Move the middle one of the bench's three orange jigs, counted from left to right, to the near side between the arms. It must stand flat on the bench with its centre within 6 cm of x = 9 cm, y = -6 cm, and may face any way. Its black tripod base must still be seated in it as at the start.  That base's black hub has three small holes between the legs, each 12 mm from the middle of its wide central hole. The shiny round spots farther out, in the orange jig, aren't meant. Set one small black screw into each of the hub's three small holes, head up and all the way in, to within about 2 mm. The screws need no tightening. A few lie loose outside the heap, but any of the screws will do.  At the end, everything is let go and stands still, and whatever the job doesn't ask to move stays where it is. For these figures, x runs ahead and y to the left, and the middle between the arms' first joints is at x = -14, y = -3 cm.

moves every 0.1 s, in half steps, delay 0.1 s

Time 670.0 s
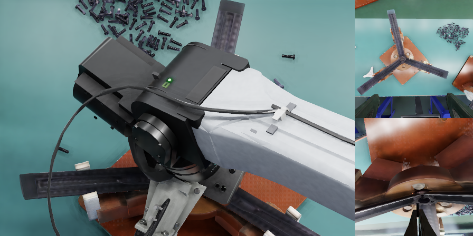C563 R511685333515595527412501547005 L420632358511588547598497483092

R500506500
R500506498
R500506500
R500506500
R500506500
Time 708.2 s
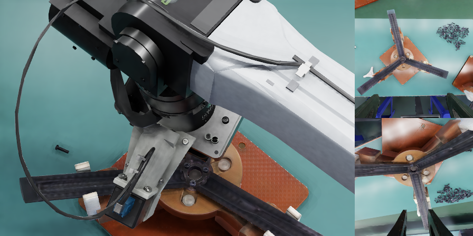C563 R506663333510597520412499547030 L420632358511588547598497483092

R498504500
R498500500
hold
hold
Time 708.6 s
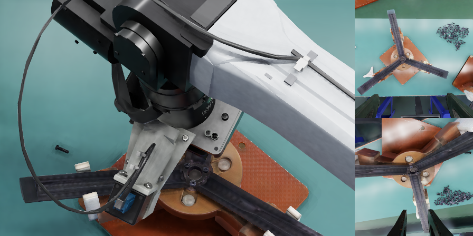C563 R506663333509598518411499546030 L420632358511588547598497483092

hold
hold
hold
hold
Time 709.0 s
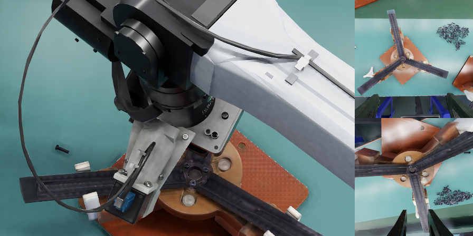C563 R506663333509598518411499546030 L420632358511588547598497483092

hold
hold
hold
hold
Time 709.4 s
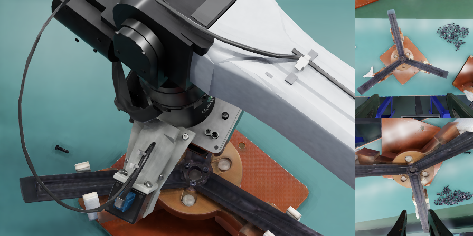C563 R506663333509598518411499546030 L420632358511588547598497483092

hold
hold
hold
hold
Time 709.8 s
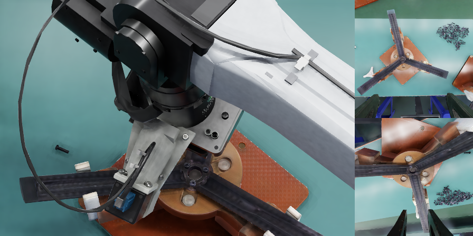C563 R506663333509598518411499546030 L420632358511588547598497483092

done
